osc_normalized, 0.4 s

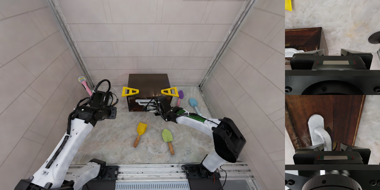R 399 -44 151, 73 23 -64, -66 0 -75, 36. L 288 244 248, 54 -6 -84, 10 100 -1, 36. Camera -51 60 811, 64 -1 -77, -1 -100 0

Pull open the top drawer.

[0.002, 0.001, 0.002, 0.000, 0.000, 0.000, 0.20, 0.000, 0.000, 0.000, 0.000, 0.000, 0.000, 0.20]
